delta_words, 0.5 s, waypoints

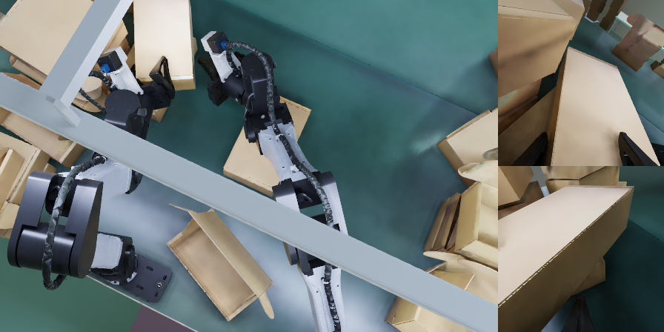R -95 1003 468, -71 33 62, 69 15 70, 0. L -198 956 438, 10 30 95, 90 -44 4, 68. Camera 1063, 0 97 24, 100 0 0

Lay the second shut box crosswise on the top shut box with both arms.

R left 14 up 26 near 6 tipaway 2 ccw 1 open 1 L right 14 up 2 away 6 tipaway 1 close 1
